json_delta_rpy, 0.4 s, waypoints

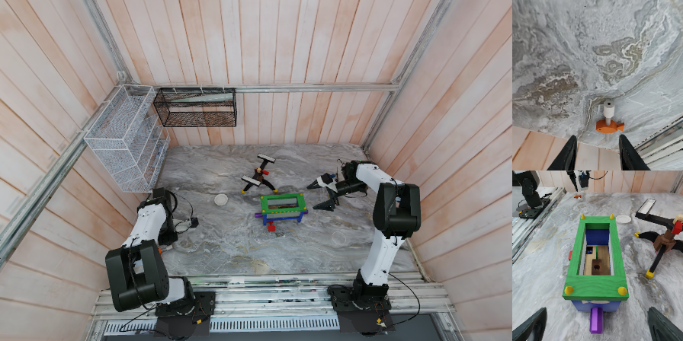R 339 -177 139, -6 91 -41, 100 7 0, 92. L 212 398 65, -2 21 -98, -92 -38 -6, 39. Camera -117 59 880, 63 -1 -78, -2 -100 0

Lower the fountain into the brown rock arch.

{"right": {"position": {"x": -0.7, "y": 0.9, "z": 0.4}, "rotation": {"roll": -0.2, "pitch": 0.1, "yaw": -0.1}, "grip": 1.00}, "left": {"position": {"x": -14.0, "y": -3.8, "z": -8.1}, "rotation": {"roll": -1.9, "pitch": 3.7, "yaw": -1.0}, "grip": 0.42}}
